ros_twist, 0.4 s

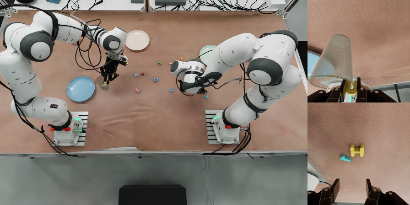R 210 -398 88, -6 -69 -72, 100 -7 -2, 52. L 254 275 117, -60 36 -71, -51 -86 0, 22. Camera -276 -23 1193, 33 -2 -94, -2 -100 1

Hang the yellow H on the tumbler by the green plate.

right_twist: {linear: {x: -0.002, y: 0.001, z: -0.001}, angular: {x: -0.01, y: -0.01, z: 0.00}}
right_gripper: {position: 0.051}
left_twist: {linear: {x: 0.000, y: 0.000, z: 0.000}, angular: {x: 0.00, y: 0.00, z: 0.00}}
left_gripper: {position: 0.007}
